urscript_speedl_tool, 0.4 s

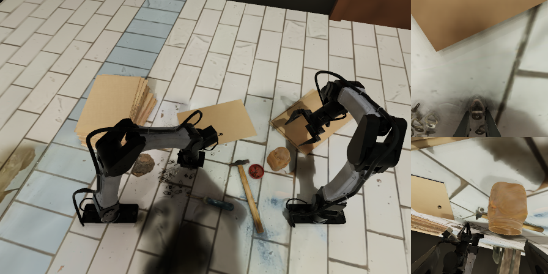R 342 790 474, -58 80 -12, 45 19 -88, 91. L -60 916 390, -4 100 -1, 99 4 -14, 15. Camera 932, 0 86 50, 100 0 0

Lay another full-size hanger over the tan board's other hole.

speedl(in_tool([0.000, 0.000, 0.000, 0.00, 0.00, 0.00]), a=5) # right
rq_move(1) # right
speedl(in_tool([0.114, -0.005, -0.078, -0.04, 0.03, 0.00]), a=5) # left
rq_move(255) # left
